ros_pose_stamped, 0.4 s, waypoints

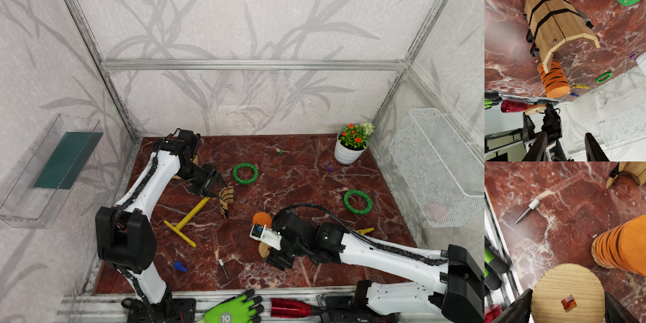R 150 -29 112, 22 47 -86, 93 -36 4, 66. L 305 123 206, -5 -67 -74, 81 -47 36, 37. Camera -124 66 885, 63 -1 -78, -1 -100 1
right_pose: {position: {x: 0.1502, y: -0.0294, z: 0.1120}, orientation: {x: -0.792, y: -0.549, z: -0.231, w: 0.135}}
right_gripper: {position: 0.0658}
left_pose: {position: {x: 0.3050, y: 0.1230, z: 0.2059}, orientation: {x: 0.836, y: 0.415, z: -0.184, w: 0.307}}
left_gripper: {position: 0.0366}

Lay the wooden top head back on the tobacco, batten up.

right_pose: {position: {x: 0.1543, y: -0.0338, z: 0.1512}, orientation: {x: -0.815, y: -0.475, z: -0.210, w: 0.258}}
right_gripper: {position: 0.0587}
left_pose: {position: {x: 0.2840, y: 0.1145, z: 0.2233}, orientation: {x: 0.877, y: 0.279, z: -0.022, w: 0.390}}
left_gripper: {position: 0.0360}
